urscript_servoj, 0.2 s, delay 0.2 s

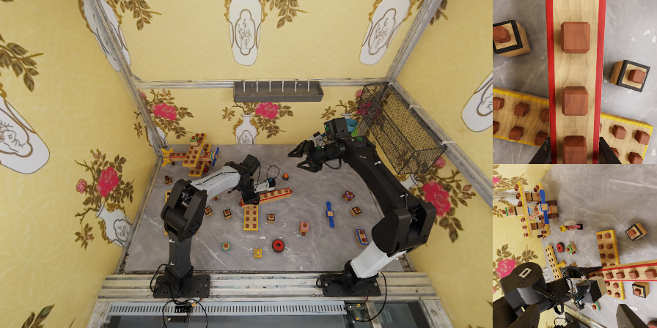R joints 11 95 95 -54 -36 45, 381 -125 287, 34 67 -65, -20 -63 -75, 59. L joints -35 112 84 -48 16 42, 324 29 89, 5 -35 -93, -98 -20 3, 31. Camera -141 58 882, 65 1 -76, 0 -100 -2
servoj([0.1994, 1.6534, 1.6593, -0.9473, -0.6349, 0.7817]) # right
rq_move(85) # right
servoj([-0.6067, 1.9542, 1.4722, -0.8336, 0.2706, 0.7313]) # left
rq_move(165) # left

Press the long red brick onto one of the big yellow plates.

servoj([0.1985, 1.6537, 1.6593, -0.9473, -0.6350, 0.7817]) # right
servoj([-0.5868, 2.0360, 1.5388, -0.9341, 0.2169, 1.0076]) # left
rq_move(255) # left
